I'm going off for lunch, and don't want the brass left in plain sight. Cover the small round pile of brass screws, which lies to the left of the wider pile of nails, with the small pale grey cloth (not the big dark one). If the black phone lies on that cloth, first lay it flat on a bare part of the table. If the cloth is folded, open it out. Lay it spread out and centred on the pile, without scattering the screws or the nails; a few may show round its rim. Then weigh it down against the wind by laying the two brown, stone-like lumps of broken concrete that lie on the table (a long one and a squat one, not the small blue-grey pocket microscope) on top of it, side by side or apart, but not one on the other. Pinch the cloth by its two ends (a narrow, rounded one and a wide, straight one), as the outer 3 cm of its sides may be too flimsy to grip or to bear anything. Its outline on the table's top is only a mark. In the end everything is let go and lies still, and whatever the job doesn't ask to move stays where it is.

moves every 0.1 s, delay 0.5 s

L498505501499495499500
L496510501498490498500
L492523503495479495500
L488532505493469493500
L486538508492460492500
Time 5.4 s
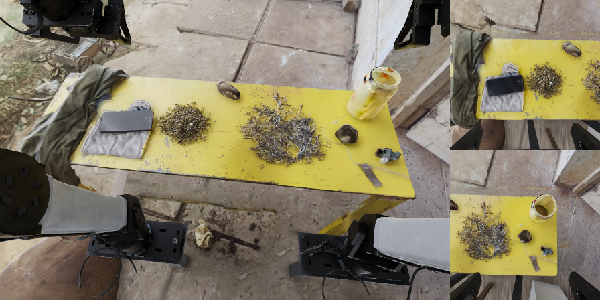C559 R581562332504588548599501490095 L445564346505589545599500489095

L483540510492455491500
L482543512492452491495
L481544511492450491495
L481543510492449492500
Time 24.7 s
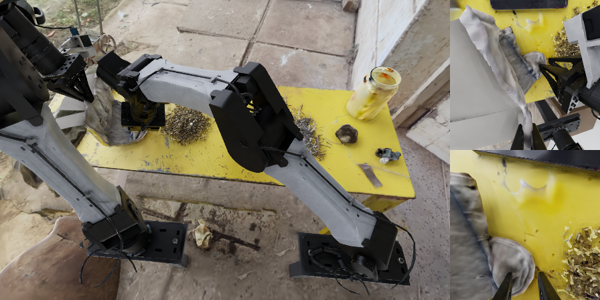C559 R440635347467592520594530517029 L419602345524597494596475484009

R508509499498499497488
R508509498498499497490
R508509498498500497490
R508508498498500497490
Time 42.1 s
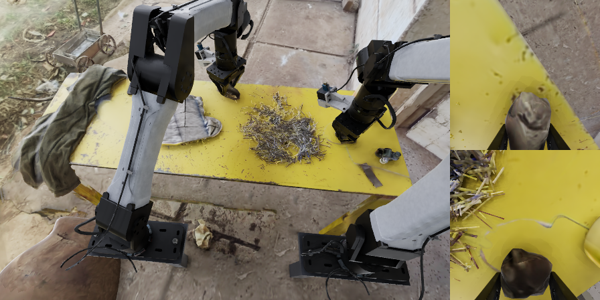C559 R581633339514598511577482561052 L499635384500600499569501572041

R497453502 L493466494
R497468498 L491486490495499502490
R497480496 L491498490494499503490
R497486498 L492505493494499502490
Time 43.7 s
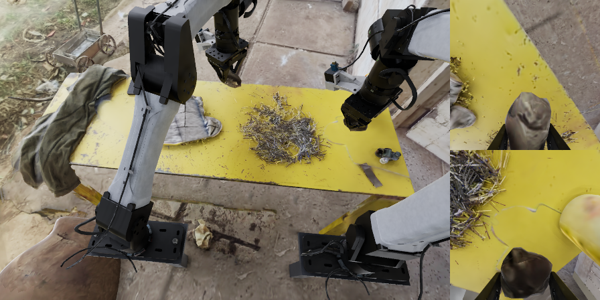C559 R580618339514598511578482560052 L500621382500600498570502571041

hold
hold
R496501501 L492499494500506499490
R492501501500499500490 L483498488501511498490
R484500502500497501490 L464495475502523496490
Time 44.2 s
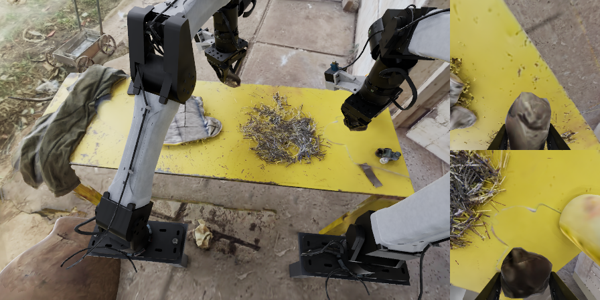C559 R580618339514598511578482560052 L499621383500600498570502572041

R476500502500496501490 L452483472508533491490
R472500502500496502490 L446475472512541487490
R470500501500497502490 L445476475514546486490
R470499501500497502490 L449486475513547487490
R470499501500498503490 L452496472510548489490
R470499501500498503490 L464510476508539491490
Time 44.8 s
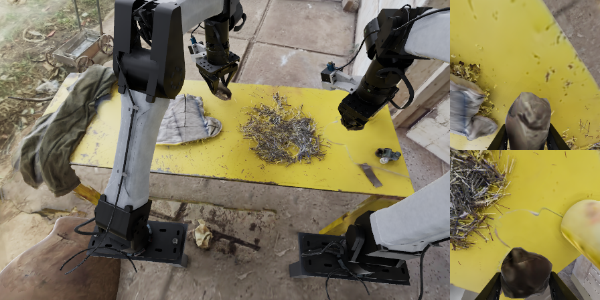C559 R577618340513598511576482563052 L488626371499599488580508559041

R470500500500498503490 L473518482508530493490
R469501500499498503490 L487522491508520495490
R469501500499498503490 L495522498507513496490
R470501501499498503490 L501513506508508496490
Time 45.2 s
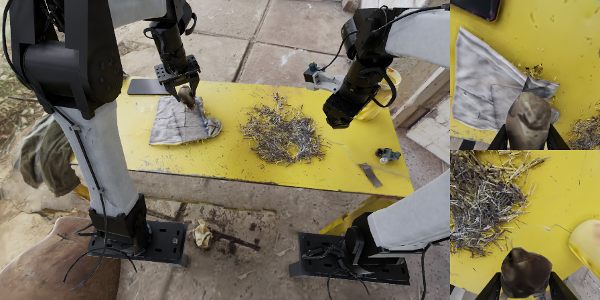C559 R567618341512598513571482568052 L467621360508600494596494526041

R470502500499498503490 L503507508507504497490
R470502500499498503490 L503503506506502497490
R469502500499498503490 L503503504504501498490
R469501500499497503490 L503502503504501498520
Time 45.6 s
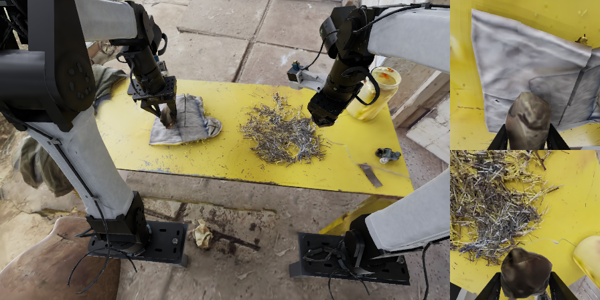C559 R558617342509598515567483572052 L458629353511599492599490504041

R469501500499497503490 L503502501503501499520
R470502500498498503490 L503501500502501499516
R470502500498498503490 L503501499
R470502499498498503490 L502493499
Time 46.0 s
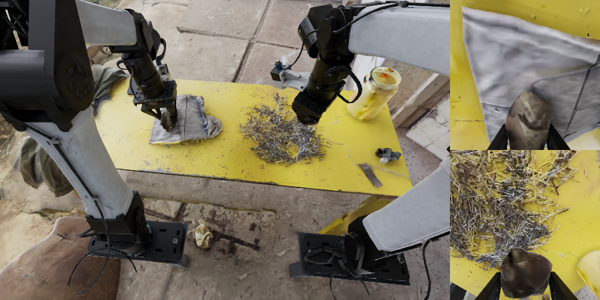C559 R548616343507599516564483575052 L458630354512599495599488500041

R469502499499497503490 L502485500
R465502500499498503490 L498469500502500499500
R461503501499498503490 L495455501
R447504504 L483442503506500499500
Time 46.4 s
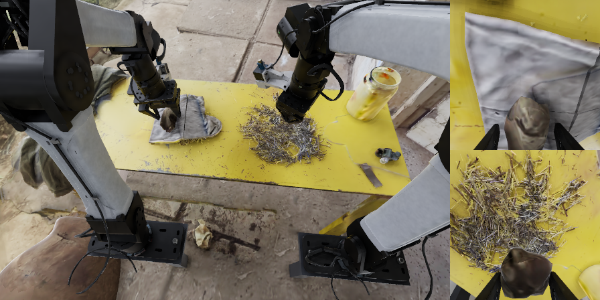C559 R539616344504599516559484579052 L458631355512599497599488500060

R436505506 L473438502508500499500
R426506508498502501490 L459441498509500499500
R424507508498504500490 L452445497509502498500
R427508508498505499490 L447453497510503498500
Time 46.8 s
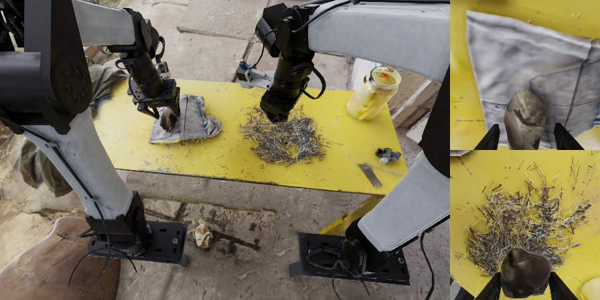C559 R528616344502599517555485582052 L458625355513599498599487499060

R431509506497506499490 L446459497510504498500
R447518503497506498490 L459468497508505498500
R461527501497506497490 L472474499507506499500
R480533498497506496490 L489484500505506499500
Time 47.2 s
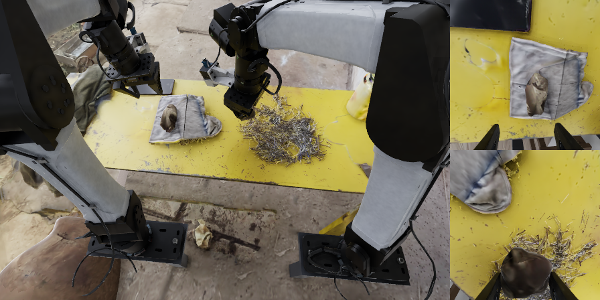C559 R503616349498599517551487585052 L445606358514598511599486501060

R490534498498505496490 L500492501502506498500
R497525499499504497490 L504495501501504498500
R499517500500503498490 L502495502
R499512500 L501495503
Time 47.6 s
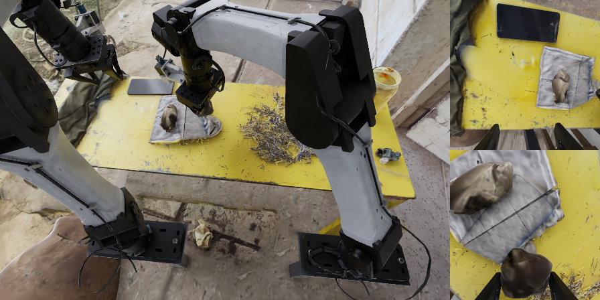C559 R480620352495598517553488584052 L427596357514597521599486502060

R500511500 L500495503
R500511499500502498520 L500497503
R501511499500502498520
R501511499500502498515
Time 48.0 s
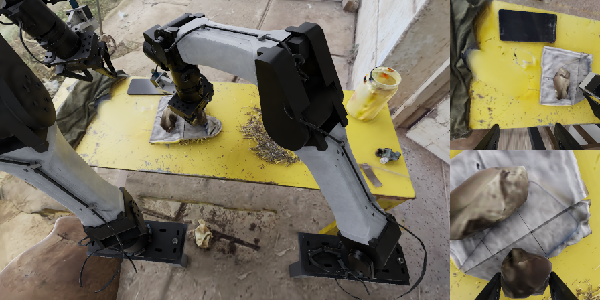C559 R478627352499599514554489583052 L428595356516597521599485497060

R501511499
R501511498
R502511497
R502508497
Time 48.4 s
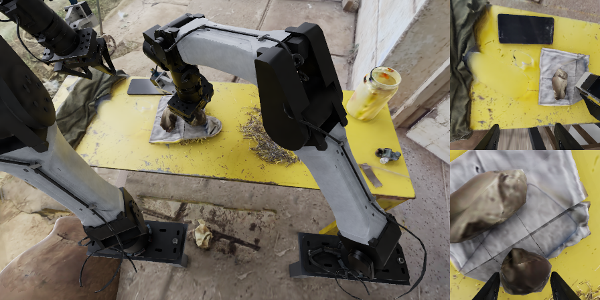C559 R478627352498599515555489583070 L428593357516596522599484496060

R502504498
R501493499
R501485498
R502468496
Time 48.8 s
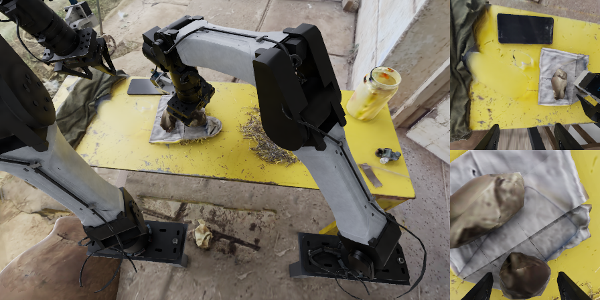C559 R478628352499599515556488582070 L428594357517596522599484496060

R502452496
R510438494
R520434489
R526440486
R526442489
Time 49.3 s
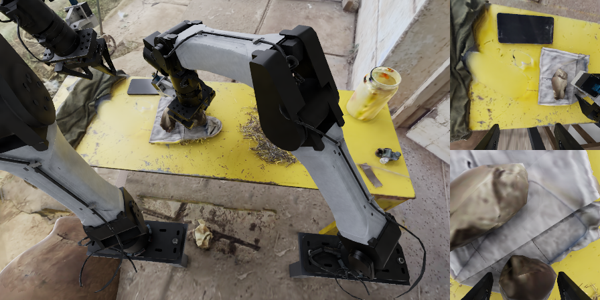C559 R478629351501599514556488582070 L428594357517596522599484496060

R518455494
R514469497
R510478499
R508480501
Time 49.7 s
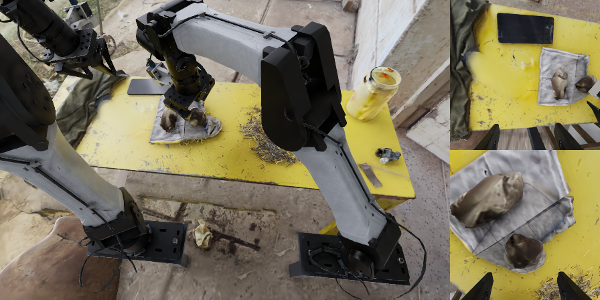C559 R480616349501599514556488582070 L428594357517596522599484496060

R507480501
R506480502502499502500
R505481502502499503500
R503484502502499503500
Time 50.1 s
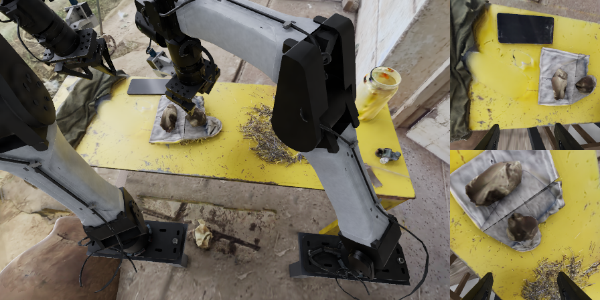C559 R482609347502599514556488582070 L428594357517596522599484496060

R501491501
hold
R498504499
R498505499
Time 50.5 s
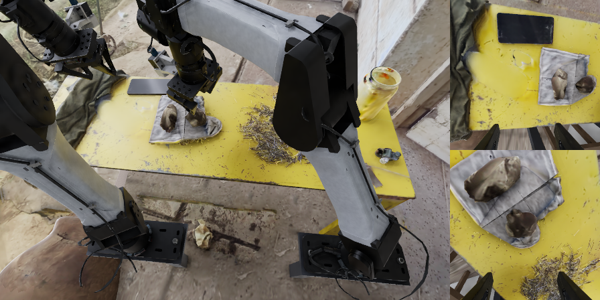C559 R484607348501599514556488582070 L428594357517596522599484496060

R499505499
R499505499
R499504500
R499504499
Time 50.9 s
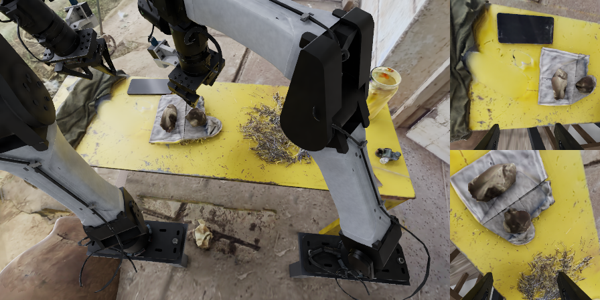C559 R485603348499599516555487582070 L428594357517596522599484496060

R499504499
R499504499
R499504499
R499504499
R500504499
R500504499
R500504500
R500504500
R501503500
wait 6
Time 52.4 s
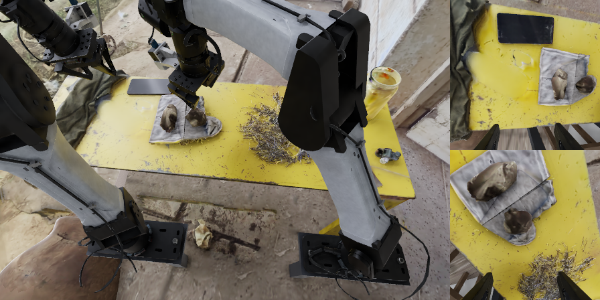C559 R484604348500599515555488582070 L428594357517596522599484496060

hold
hold
hold
hold
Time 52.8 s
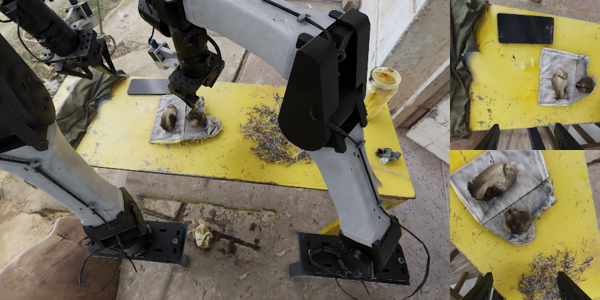C559 R484605348500599515555488582070 L428594357517596522599484496060

hold
hold
hold
hold
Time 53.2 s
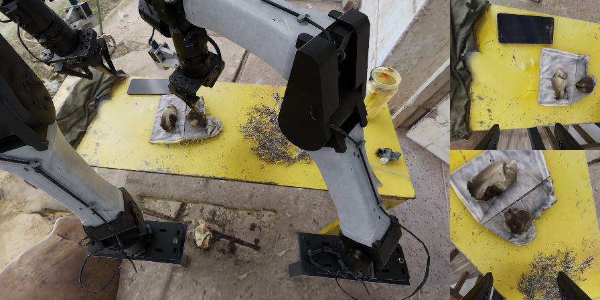C559 R485605348500599515555488583070 L428594357517596522599484496060

done
